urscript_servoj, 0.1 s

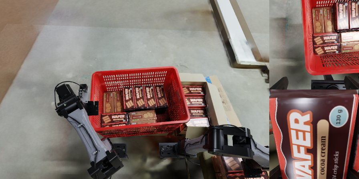R joints -104 96 64 -48 -2 -15, -71 -519 606, 1 -17 -99, -100 -2 -1, 86. L joints 35 61 70 -81 12 32, 180 288 765, 36 0 -93, 2 -100 0, 91. Camera -104 46 1480, 48 0 -88, -1 -100 0
servoj([-1.8212, 1.6755, 1.1166, -0.8394, -0.0331, -0.2675]) # right
rq_move(17) # right
servoj([0.6046, 1.0601, 1.2265, -1.4158, 0.2128, 0.5577]) # left
rq_move(2) # left

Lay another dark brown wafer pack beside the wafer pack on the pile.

servoj([-1.8197, 1.6611, 1.1696, -0.9126, -0.0353, -0.2585]) # right
rq_move(20) # right
rq_move(0) # left
